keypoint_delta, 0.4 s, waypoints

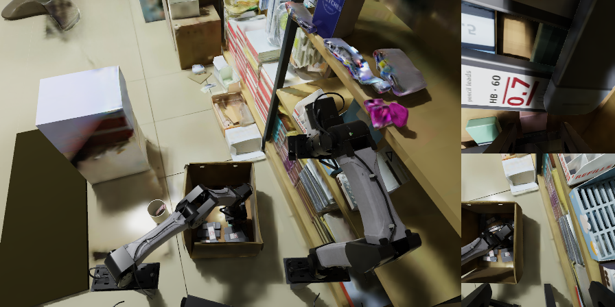R 234 669 452, -2 88 48, 100 0 4, 92. L 58 1295 448, 21 96 -17, 97 -18 16, 42. Camera 837, 1 84 55, 100 -1 0

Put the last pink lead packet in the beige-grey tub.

R500500500 L499501499503500500494501498
